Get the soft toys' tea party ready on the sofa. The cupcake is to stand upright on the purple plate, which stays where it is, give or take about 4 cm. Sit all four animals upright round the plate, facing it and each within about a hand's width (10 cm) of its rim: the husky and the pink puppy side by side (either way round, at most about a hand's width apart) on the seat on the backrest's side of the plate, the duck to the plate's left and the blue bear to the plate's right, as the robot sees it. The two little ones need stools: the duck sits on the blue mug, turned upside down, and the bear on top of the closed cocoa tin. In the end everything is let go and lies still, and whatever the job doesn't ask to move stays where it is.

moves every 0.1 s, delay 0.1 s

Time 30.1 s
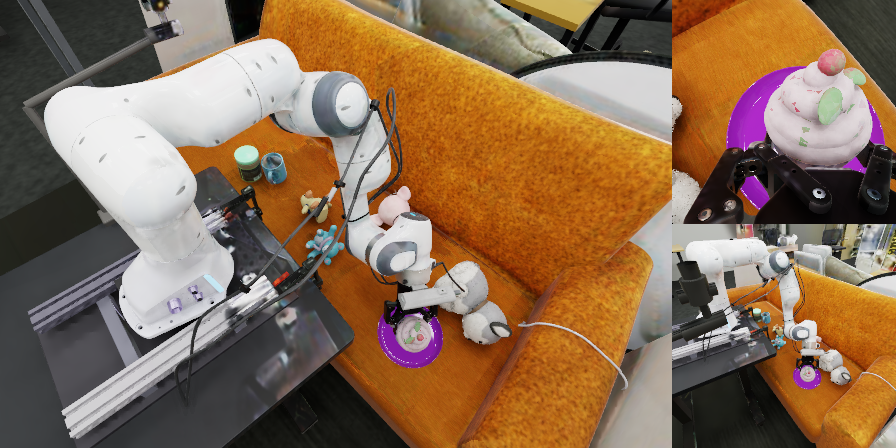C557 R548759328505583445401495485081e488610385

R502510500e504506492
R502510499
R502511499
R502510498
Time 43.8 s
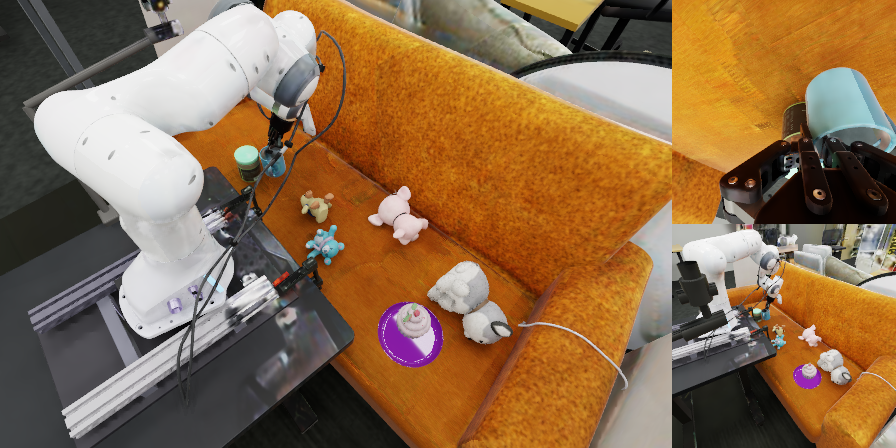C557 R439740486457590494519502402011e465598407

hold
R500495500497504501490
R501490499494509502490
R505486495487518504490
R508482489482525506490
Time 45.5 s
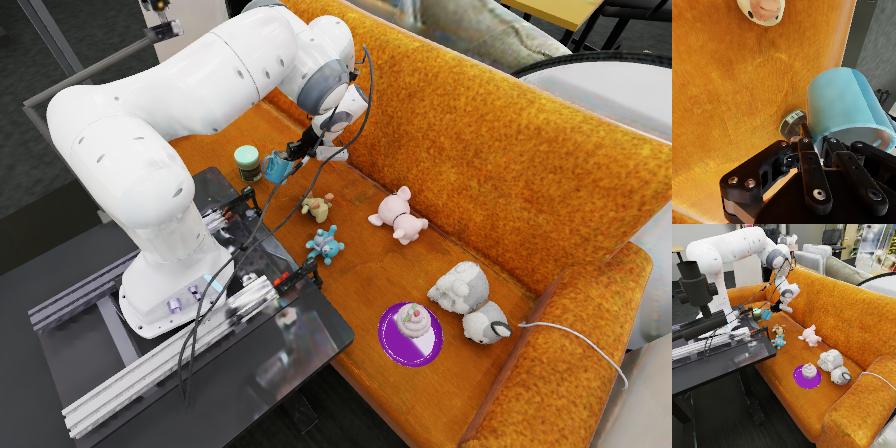C557 R459734465430572496436436458011e480594396

R517490474477533514490
R518491474477533514490
R518491474477533515490
R518491475478533515490
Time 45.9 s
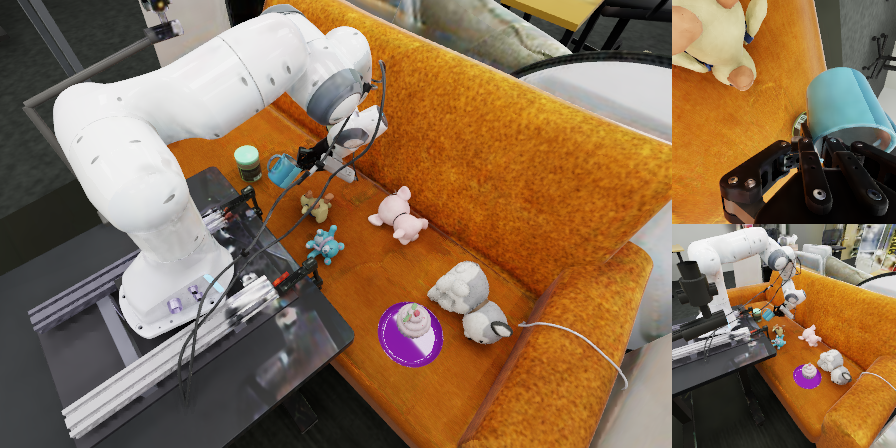C557 R465734457424565504435425493011e486594391

R518492476479533516490
R519492476479533516490
R519493476479533517490
R520493477480533517490
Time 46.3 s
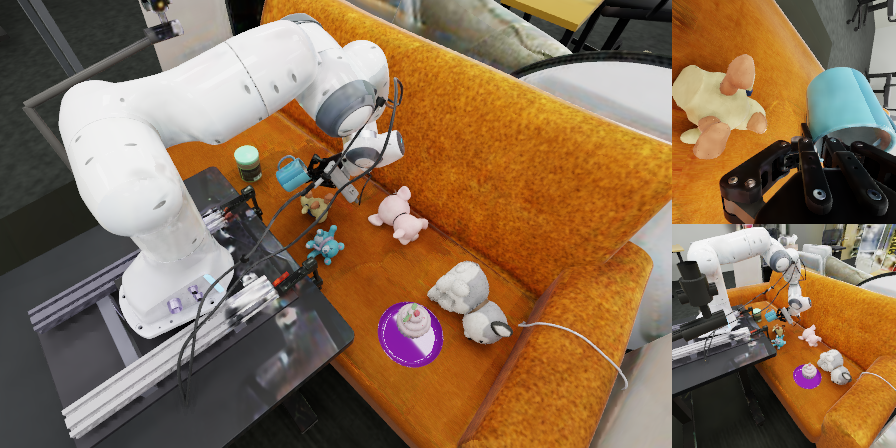C557 R473734448420558516448421531011e491594384

R520494477481533518490
R520494478481533519490
R520495478482534520490
R521496479483534520490
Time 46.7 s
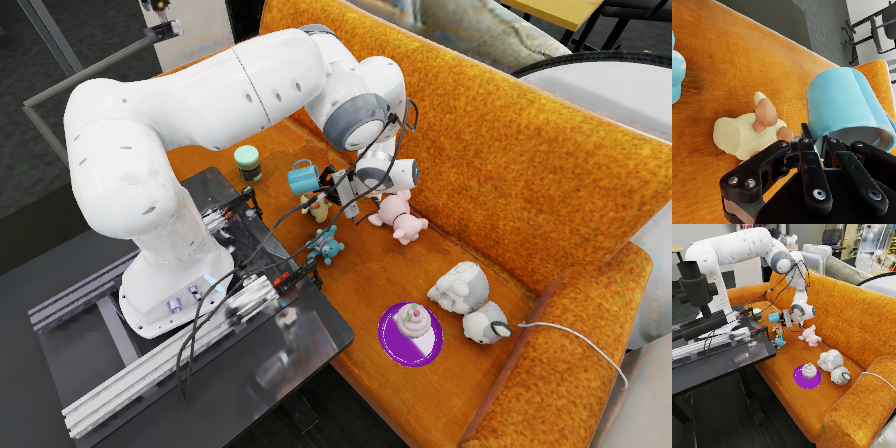C557 R481735438421553530475426562011e496594376

R522498479484534520490
R522499479484534521490
R523500480485534521490
R523501481486534522490
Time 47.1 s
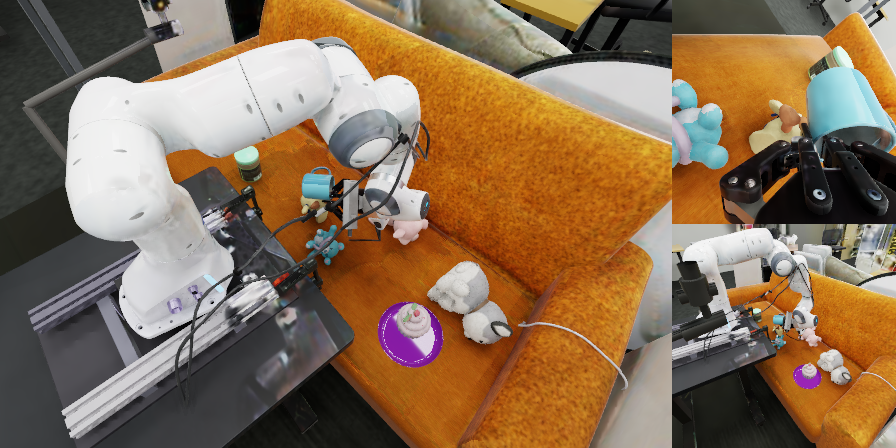C557 R490736429426548547510439579011e501595367

R523501481488534522490
R524502481489534522490
R525503481490535522490
R526503481491535523490
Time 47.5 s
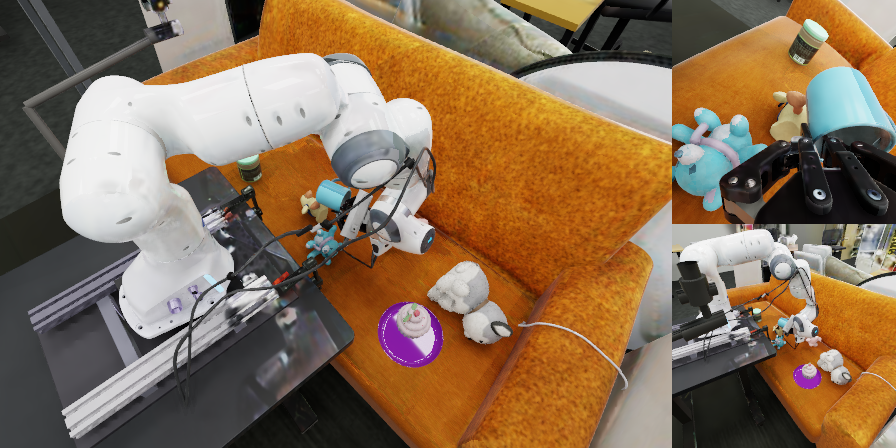C557 R498737419436545563547458578011e504596358

R526504481492535523490
R526505481493535523490
R526506482494536523490
R526507482495536523490
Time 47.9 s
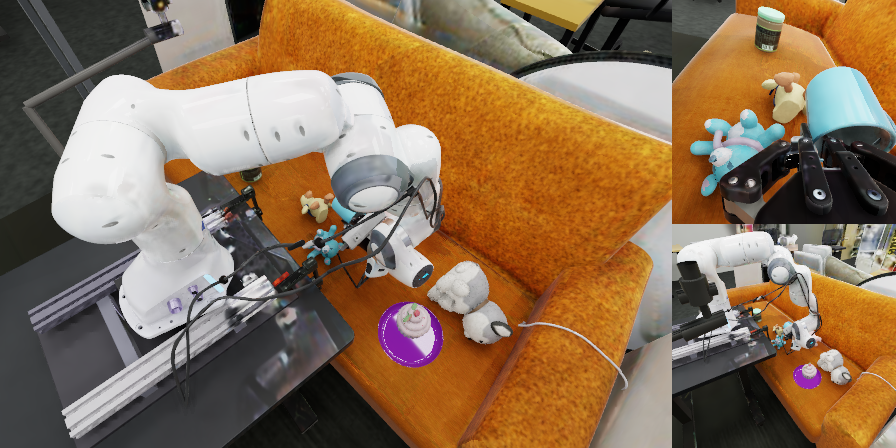C557 R506740411452542577578480560011e506597348

R526509483496536522490
R526512483497536522490
R525515485498537521490
R523518486498537521490
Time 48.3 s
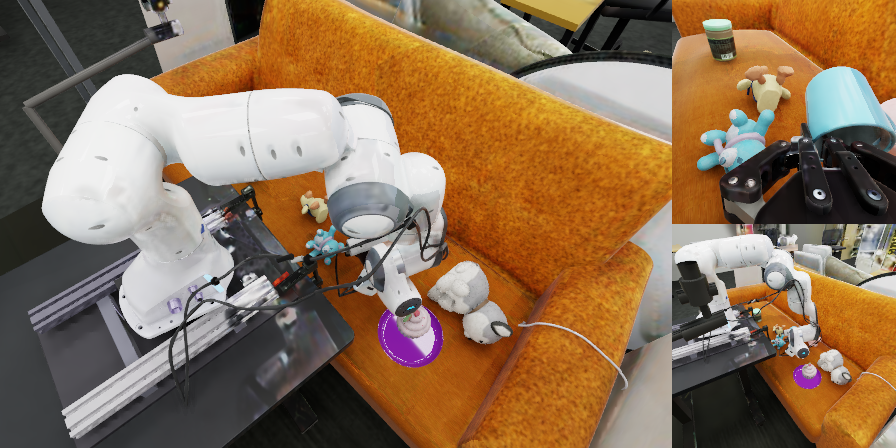C557 R514743402475540588597506524011e506600338

R518524491499533518490e496524478
R514528497500530516490e494529484
R509529504501520510490
R506528507501512506490
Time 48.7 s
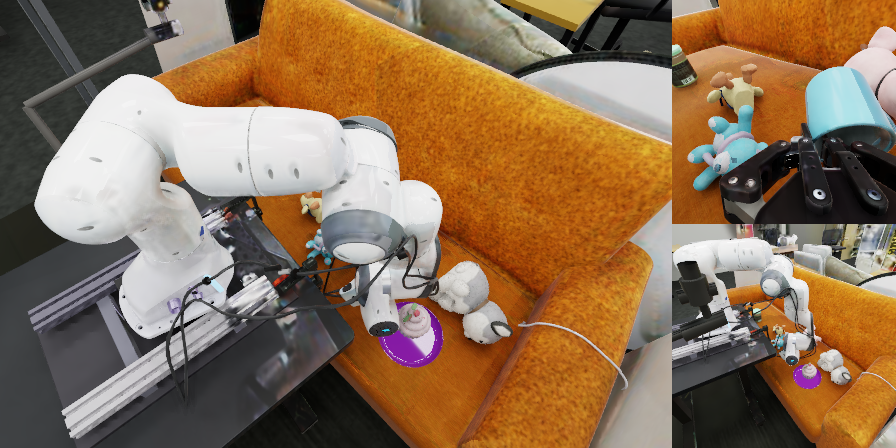C557 R518748397493539592598522498011e506604332

R507522509502507502490
R509516509502505500490
R510511509502504499490
R509508509502503499490
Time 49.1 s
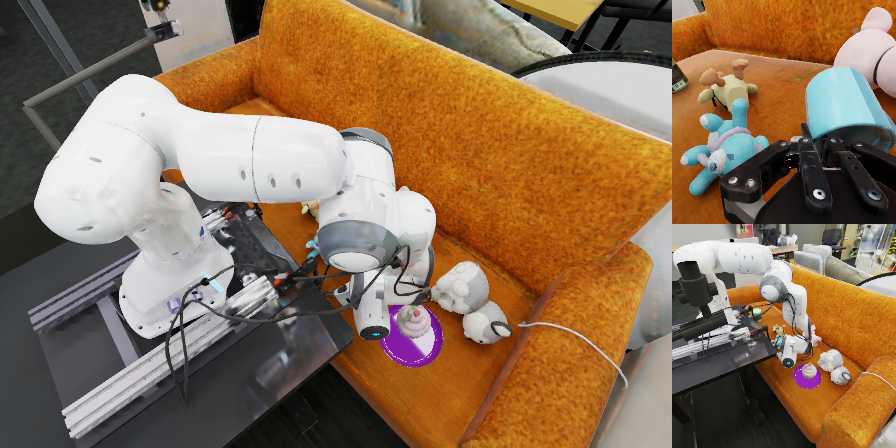C557 R517753397497539592596526492011e505608332

R508506509502503499490
R507506509502503499490
R505506507501503499490
R502505504
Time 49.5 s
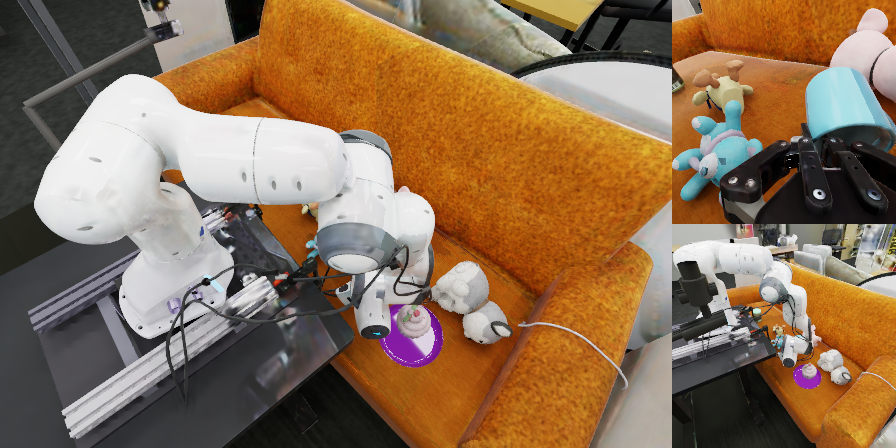C557 R519753398498538592596525491011e504610332

R501503501
hold
hold
hold
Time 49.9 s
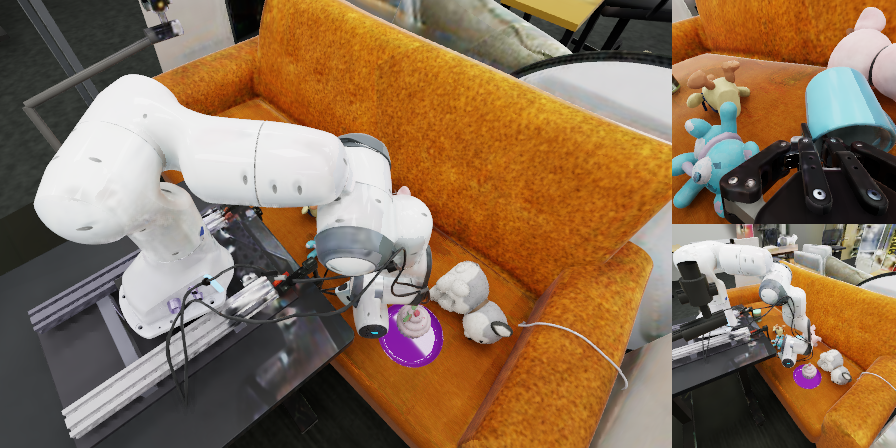C557 R519754399500538593596526490011e504611332

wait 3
R498502498
R497504496499501499490
R496506495498502498490
R496506495498502499490
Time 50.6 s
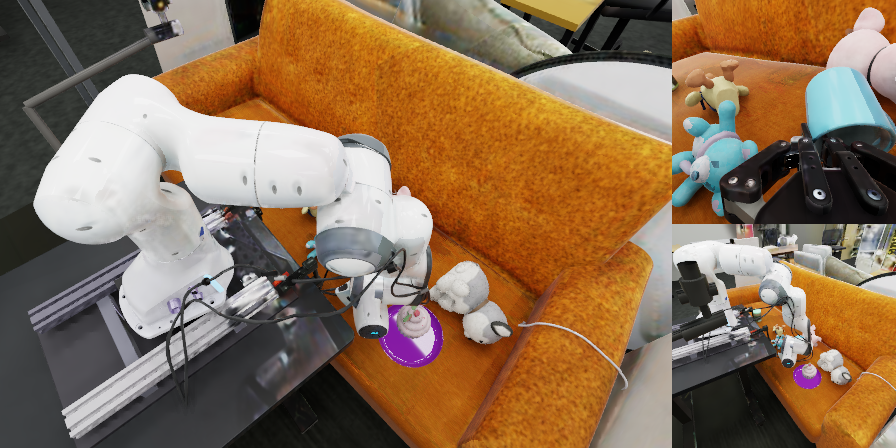C557 R520754399501538592596524489011e504611331

R496509495
R496512495
R496513495e499506508
R496516495e498509510
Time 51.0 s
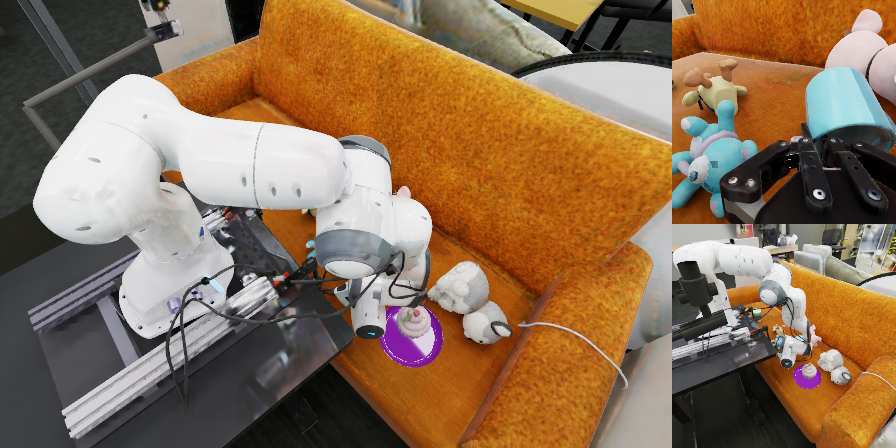C557 R520754399502538593597523488011e504612331

R500500500500500500490
hold
hold
hold
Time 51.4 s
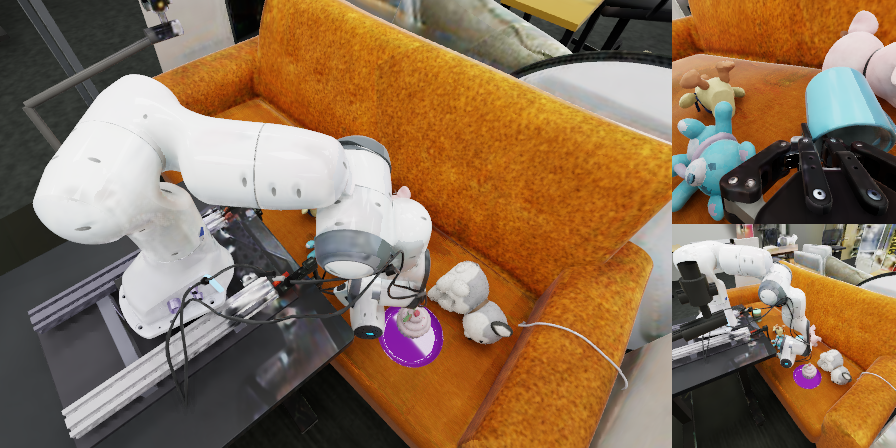C557 R520754399504537593596523487011e504612331

R498500500
R498500500e500500500
R498500500e500500498
R498500500
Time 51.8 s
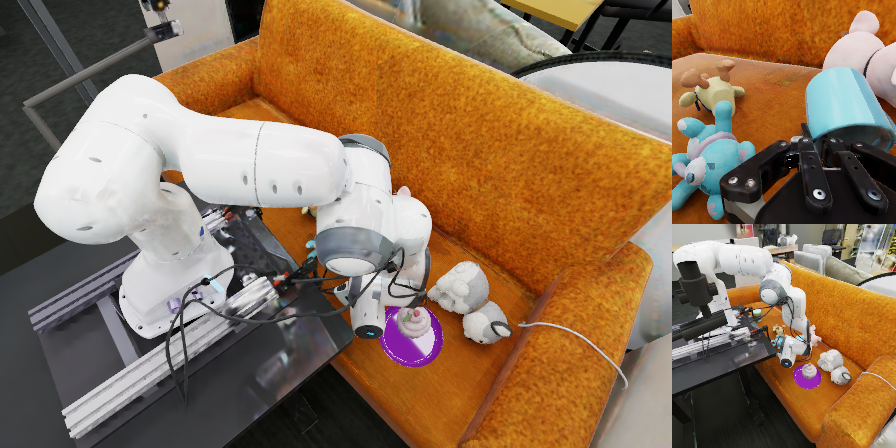C557 R520754399504538593597522487011e504612332

R498500499
R498500499500500501521
R498500499500500501521
R498500500500500501521
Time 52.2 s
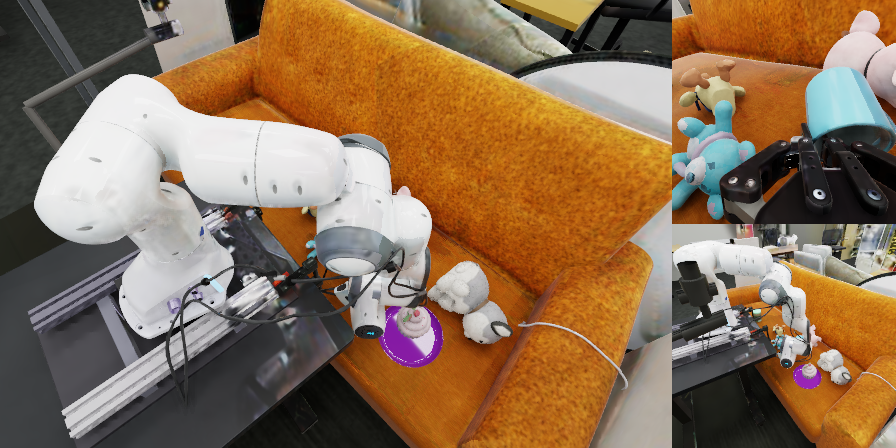C557 R520754399503538593597522488015e504612332

R499500499500500501512
hold
hold
hold
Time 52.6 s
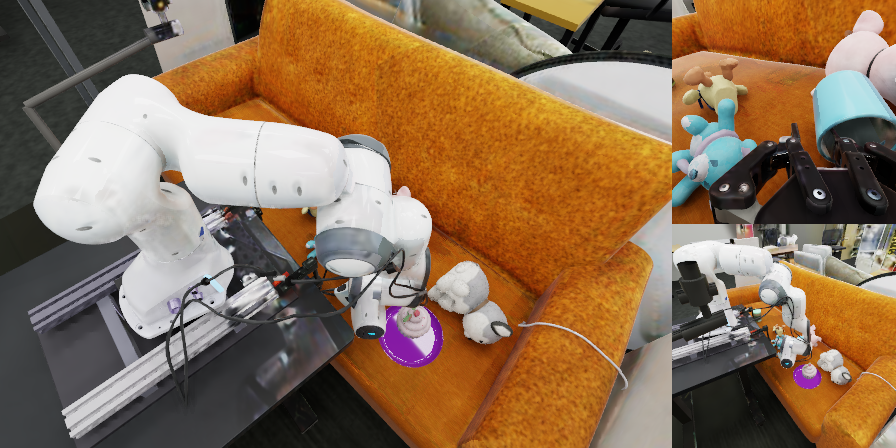C557 R520754399502538593597522489032e504612331

hold
hold
R498501501
hold
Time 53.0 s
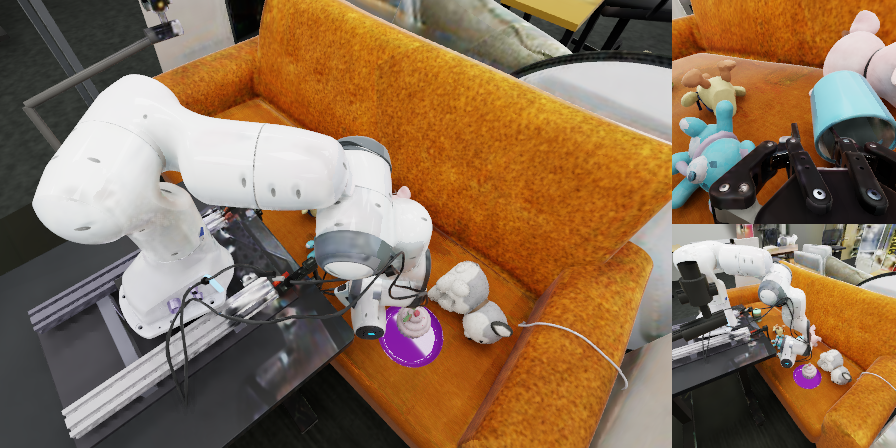C557 R520754399503538593597523488032e504612330

hold
R500498496
R500496491
R500493484
R500490477499499500500
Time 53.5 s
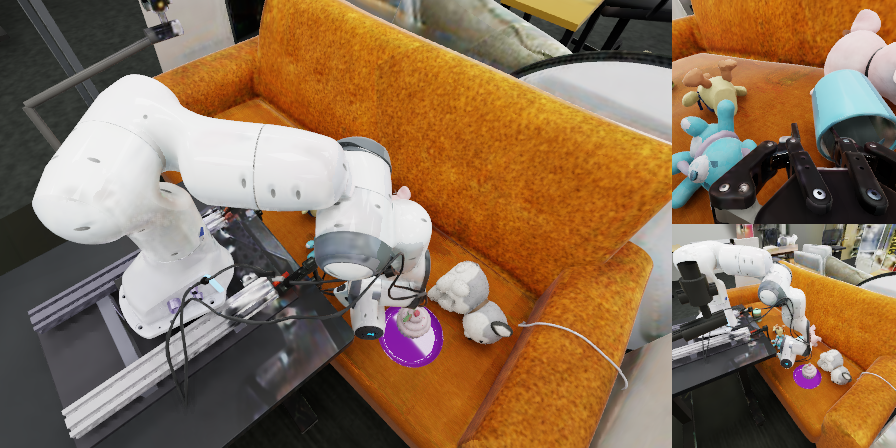C557 R519754399503538593596523488032e504611330

R500485473497495500500
R500481471494492500500
R500474474492489499500
R499469477490486499500
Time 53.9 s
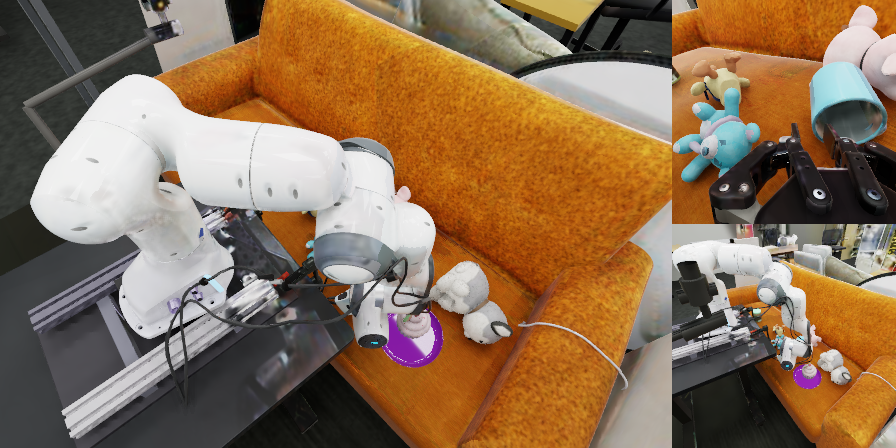C557 R520752390499541591597522491032e505607328

R497467482488484499500e509445531
R495465486486482499500e507443538
R496464491489485498500
R497463495492488497500
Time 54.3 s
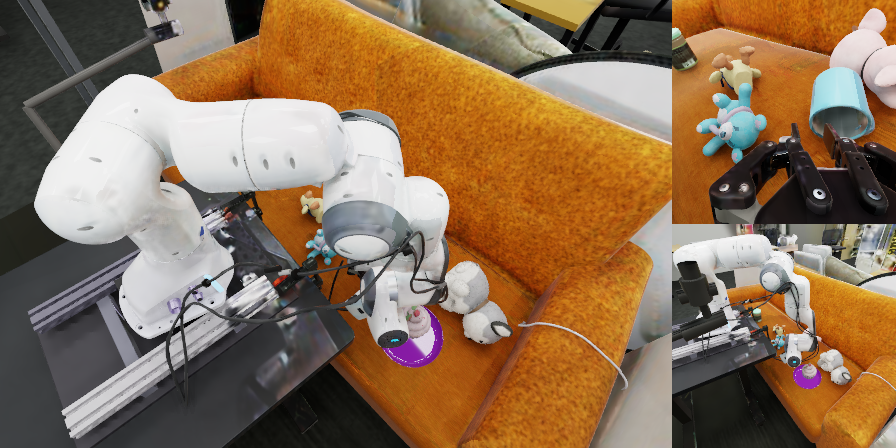C557 R520746386489549587598520501032e506597331

R508461485495487492500
R519461473496484487500
R535462458496482481532
R547463451497481476532
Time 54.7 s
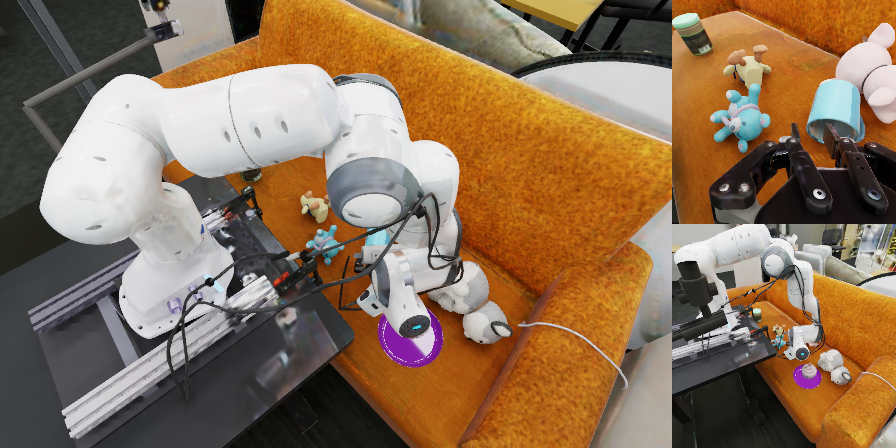C557 R525736380481556580598512515034e507585335

R553466448498481474529
R558470449499481473519
R560474450499482473510
R561477450499482473500
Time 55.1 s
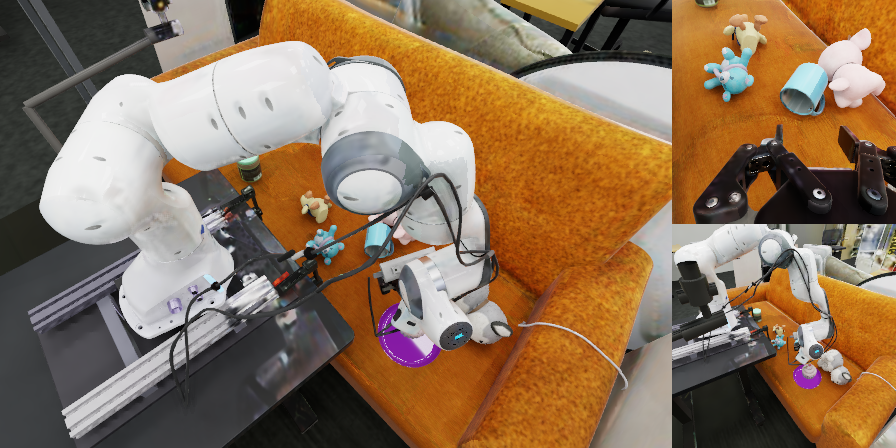C557 R539730365482565574595492530063e506578333

R562481450498483472500
R564483451497484472500
R565486451495486471500
R567490451493487470500
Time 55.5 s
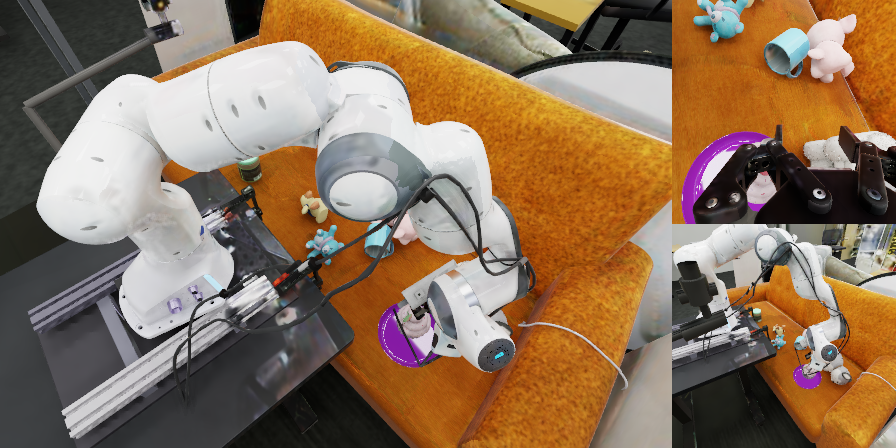C557 R560724346492573568583467545063e506577329

R568494451491487470500
R569497453490488470500e500514484
R570502455488489469500e501520485
R570507458487490469500
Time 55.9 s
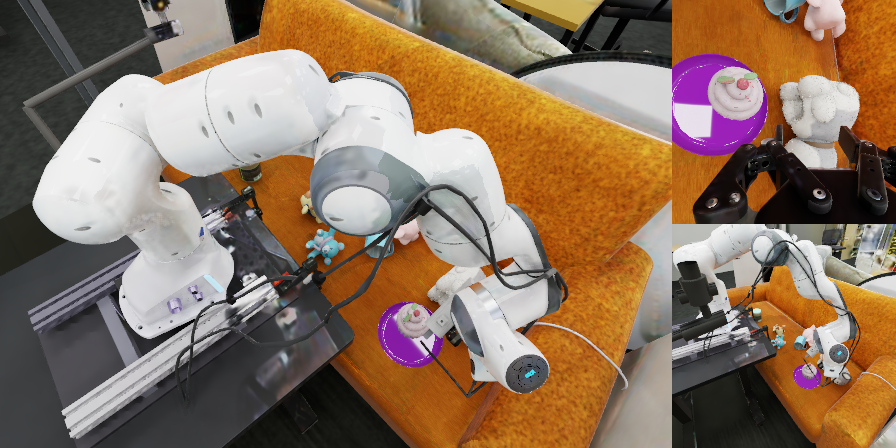C557 R577722331506580559569454555063e505578325

R567513466486492469500
R565518473485494470500
R552522489488495476500
R540524501491496481500
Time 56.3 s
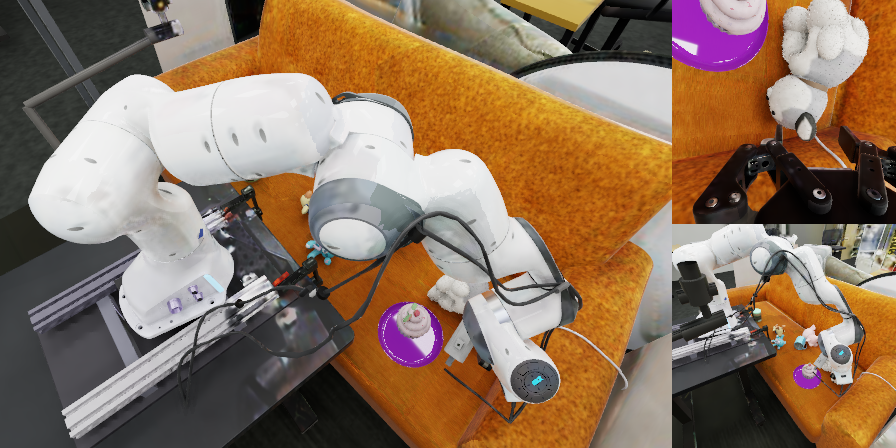C557 R593725318526585547552447567063e505583321

R527518507495497487500
R519511507497497491500
R515504504499497494500
R513500503499498494500
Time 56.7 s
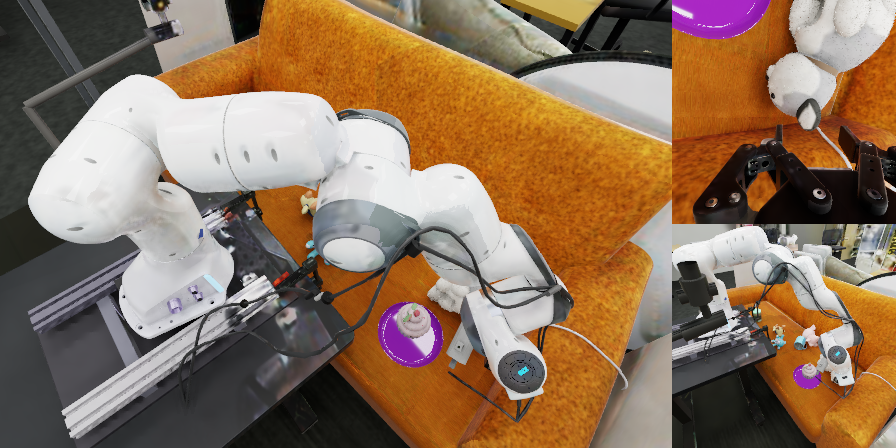C557 R599730318533585542546447571063e506590322

R512499504500498495500
R510499504500498495500
R508500505500498496500
R505501505
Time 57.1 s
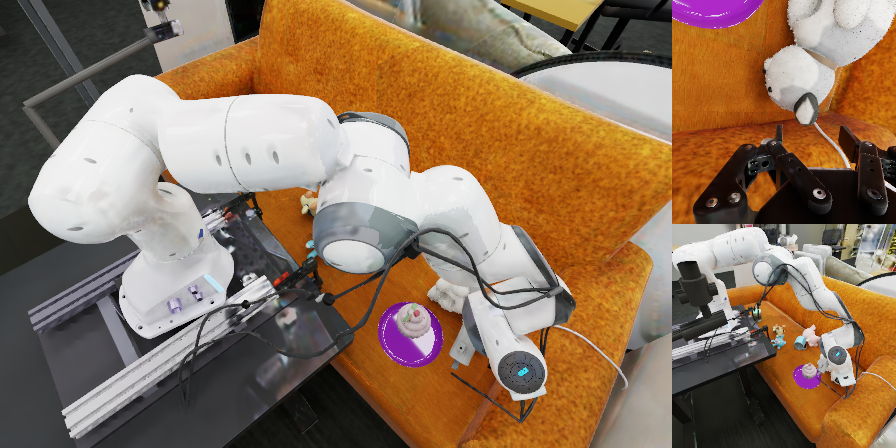C557 R601730318535584542544446571063e506591322

R502501504
R501501503
R500500501
hold
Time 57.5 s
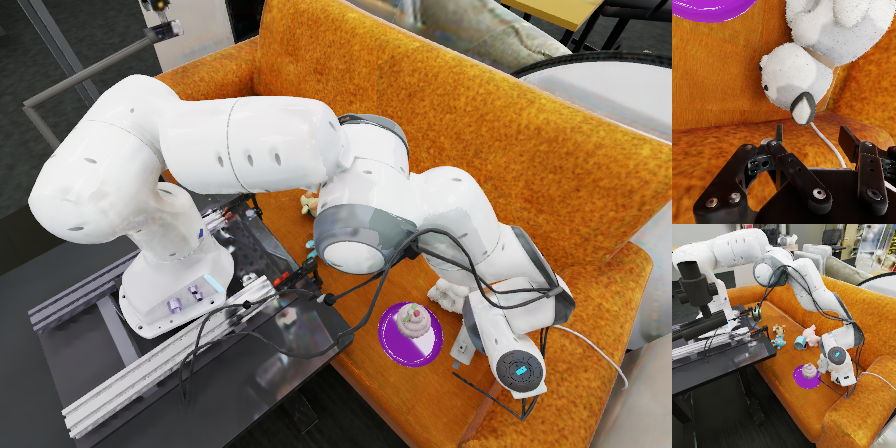C557 R602730319536583543542445572063e506592322

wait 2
R499499499
R501508503
R503517508500500498500
R507526513
R510533517499501497500
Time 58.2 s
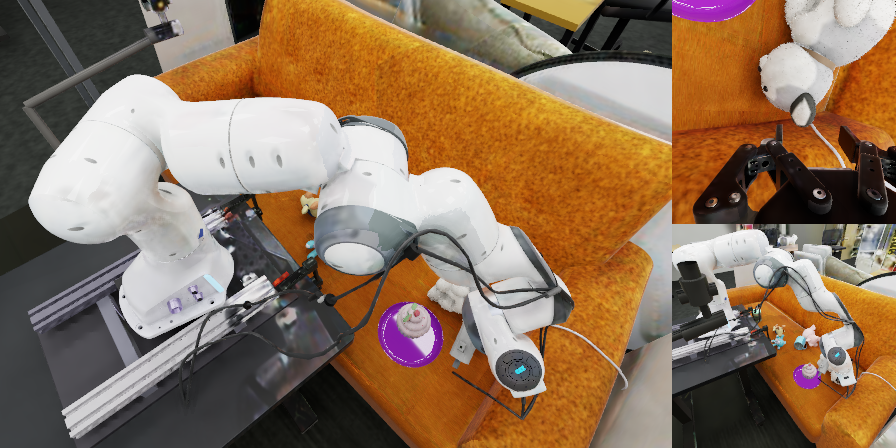C557 R602732320536583543542444572063e506594323

R513533516499501497500
R516532515499501497500
R516525510
R515520506
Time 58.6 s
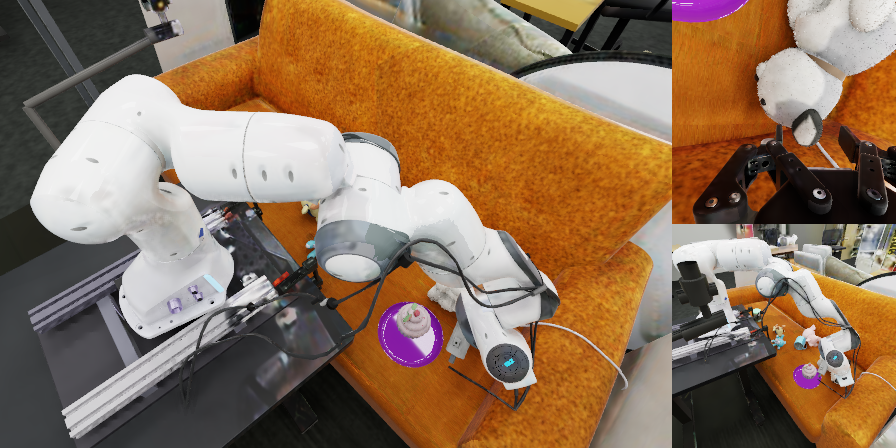C557 R604741326537582543540444573063e505604325

R512513503500503500500
R510509501500503500500
R508505499499503501482
R505503499499502501482
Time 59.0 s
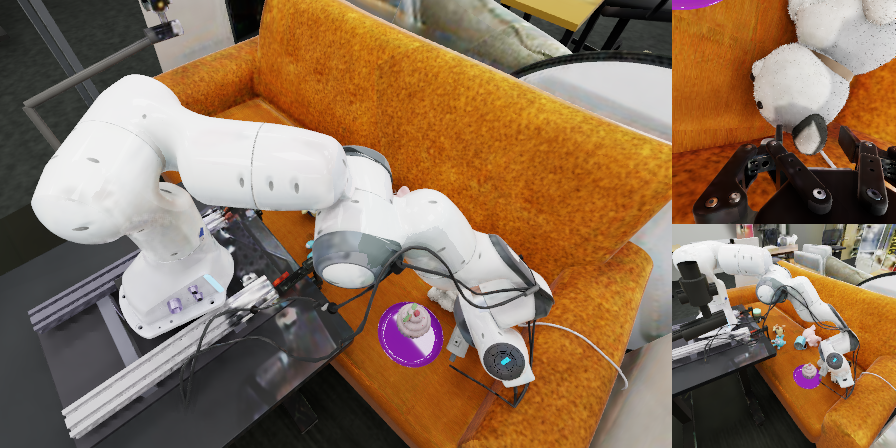C557 R607744327539581543539443572061e503611326

R503502498499502502485
R502502498499502502495
R501502498
R500503498
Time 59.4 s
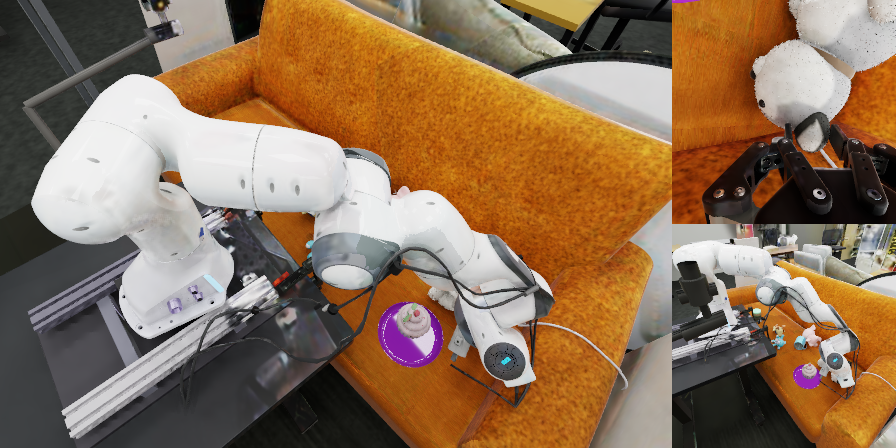C557 R608744327540581543540443572045e503612326

R500502499
R500502499
hold
hold
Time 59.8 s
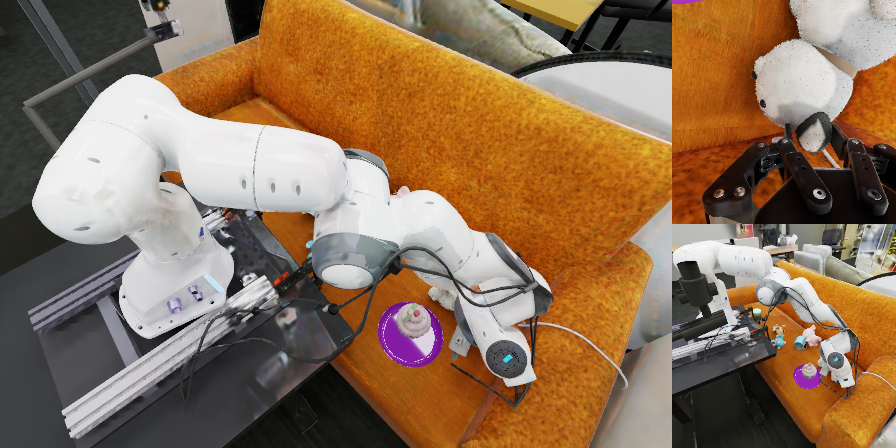C557 R608745327539582542541444572045e503613327

hold
R499499500500500500460
R499499500500500500460
R499499500500500500460
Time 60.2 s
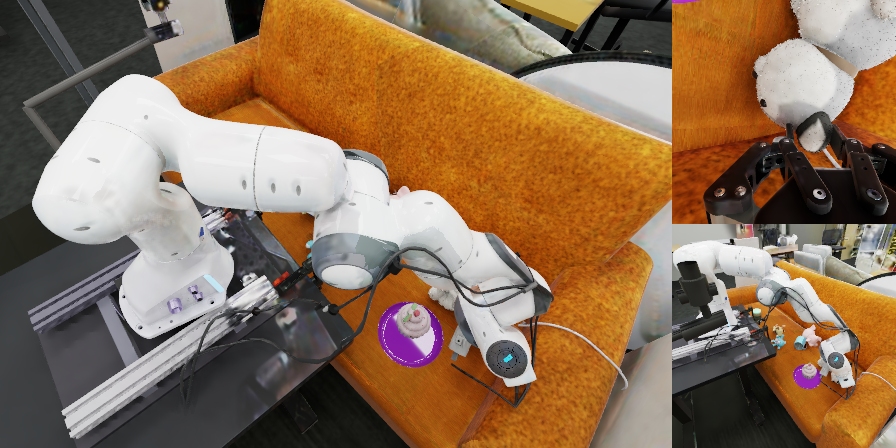C557 R608745327539582541541444572038e503613327

R498500501501500500467
R498500501501500500472
R498500501501500500472
R498500501501500500472
